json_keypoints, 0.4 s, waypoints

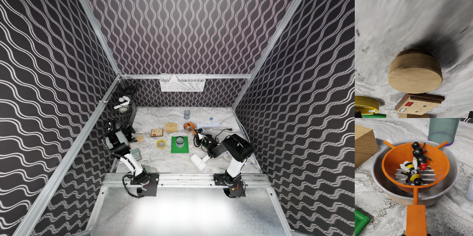R 348 -100 51, 80 46 -37, 50 -87 -1, 16. L 313 434 85, 17 -38 -91, 91 42 0, 92. Camera -126 58 887, 63 1 -78, 1 -100 -1
{"right": {"points": [251.9, -155.8, 95.7, 339.4, -84.6, 51.1, 357.1, -115.6, 50.6]}, "left": {"points": [292.0, 479.9, 193.8, 363.8, 457.7, 84.6, 261.8, 411.0, 84.7]}}

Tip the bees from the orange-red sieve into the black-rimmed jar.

{"right": {"points": [254.5, -159.5, 105.9, 343.3, -90.1, 62.0, 358.1, -115.7, 61.7]}, "left": {"points": [291.3, 480.3, 193.8, 363.8, 457.5, 85.2, 260.9, 411.1, 84.8]}}
